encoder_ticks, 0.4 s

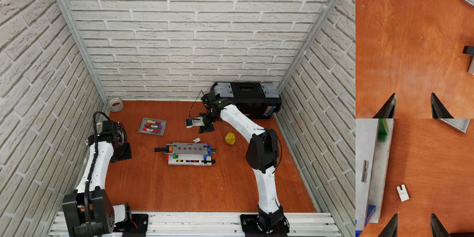R joints 27 127 117 -62 -14 -73, 434 -41 115, 14 36 -92, 96 17 21, 41. L joints 10 74 59 -61 7 -4, 257 326 134, 24 -8 -97, 20 -97 13, 45. Camera -118 80 895, 62 0 -78, 0 -100 1
2351,3496,3384,1342,1884,1215,41,2159,2890,2719,1352,2131,2007,45

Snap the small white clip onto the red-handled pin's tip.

2337,3568,3428,1280,1826,1044,42,2210,2853,2678,1398,2141,2211,46
